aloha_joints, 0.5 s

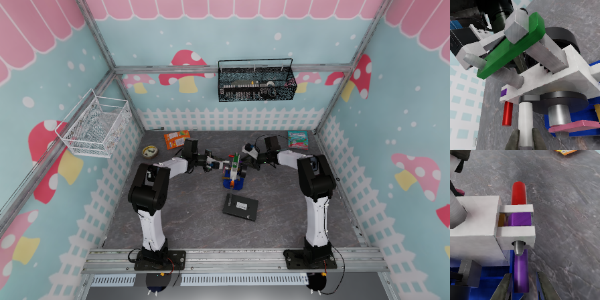R joints 14 126 82 -11 -53 -46, 452 -58 59, 16 86 -49, 98 -19 -2, 24. L joints -15 112 68 4 57 85, 414 53 118, 19 -91 -36, -70 13 -70, 12. Camera -125 46 876, 63 -1 -78, -1 -100 0
[-0.255, 1.961, 1.191, 0.063, 0.995, 1.478, 0.12, 0.236, 2.191, 1.440, -0.183, -0.921, -0.803, 0.26]

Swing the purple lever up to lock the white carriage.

[-0.255, 1.961, 1.191, 0.063, 0.995, 1.478, 0.00, 0.236, 2.176, 1.403, -0.073, -0.869, -0.863, 0.26]
